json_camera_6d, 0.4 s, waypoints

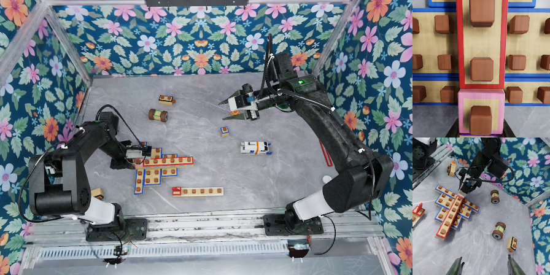R 57 -80 687, -90 23 36, -25 -97 0, 43. L -282 98 889, 25 49 83, 5 85 -52, 32. Camera 877, 1 -51 -86
{"right": {"position": [0.057, -0.080, 0.687], "rotation": [-0.347, 0.090, -0.933, -0.249, -0.968, 0.000], "gripper": 0.043}, "left": {"position": [-0.282, 0.098, 0.889], "rotation": [0.968, -0.168, -0.188, 0.048, 0.854, -0.519], "gripper": 0.032}}

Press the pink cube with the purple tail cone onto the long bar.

{"right": {"position": [0.057, -0.079, 0.688], "rotation": [-0.349, 0.088, -0.933, -0.250, -0.968, 0.002], "gripper": 0.042}, "left": {"position": [-0.287, 0.112, 0.897], "rotation": [0.975, -0.152, -0.160, 0.044, 0.846, -0.531], "gripper": 0.000}}
